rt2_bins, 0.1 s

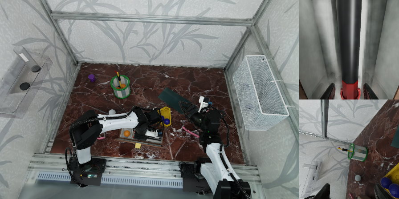R 289 -190 211, 73 66 -14, 11 -32 -94, 58. L 175 15 38, 1 -1 -100, -99 12 -1, 40. Camera -139 -43 972, 51 3 -86, 6 -100 0

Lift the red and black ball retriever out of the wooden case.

0 128 128 128 128 128 128 92 128 128 126 128 128 128 147
